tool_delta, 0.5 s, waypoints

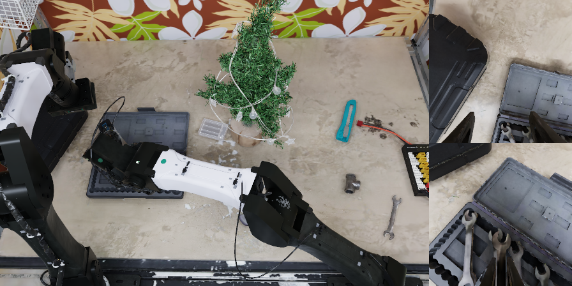R -252 785 418, -35 75 57, 83 -3 55, 12. L -363 721 535, -5 95 31, 98 -1 19, 59. Camera 853, -4 86 51, 100 4 0

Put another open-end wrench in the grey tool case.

R500491518504506500488 L500500500500500500501
